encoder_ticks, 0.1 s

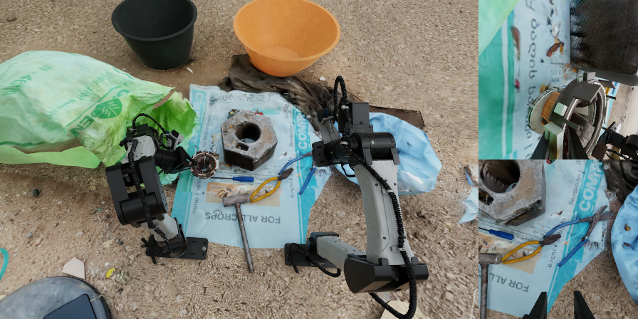R joints 5 65 81 -78 -6 -10, 239 -191 265, 46 14 -88, 29 -96 0, 25. L joints 21 89 52 -54 45 11, 274 209 86, 25 -66 -71, 8 -71 69, 17. Camera -159 35 894, 50 1 -87, 6 -100 2
2107,2789,2970,1162,1984,1932,25,2292,3060,2645,1438,2559,2172,17

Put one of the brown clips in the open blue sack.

2215,2745,2902,1234,1970,1967,25,2303,3065,2680,1314,2603,2318,10
